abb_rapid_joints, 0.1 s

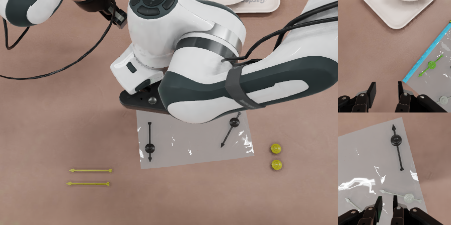R joints 35 38 27 -101 -22 134 -100, 337 41 66, 0 1 -100, 12 99 1, 22. L joints -26 18 -12 -126 6 158 0, 500 156 125, 20 -17 -97, -65 -76 0, 40. Camera -1 0 865, 35 3 -94, 3 -100 -2
T_ROB_R: MoveAbsJ [35.3,38.5,26.6,-100.9,-22.4,133.8,-99.8], vmax, fine, tool0;
T_ROB_R: g_MoveTo 22.2;
T_ROB_L: MoveAbsJ [-25.7,18.2,-11.6,-126.1,6.4,157.7,-0.1], vmax, fine, tool0;
T_ROB_L: g_MoveTo 39.7;

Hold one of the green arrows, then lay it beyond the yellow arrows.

T_ROB_R: MoveAbsJ [27.7,33.4,30.0,-109.4,-24.0,136.7,-116.7], vmax, fine, tool0;
T_ROB_R: g_MoveTo 22.4;
T_ROB_L: g_MoveTo 39.4;
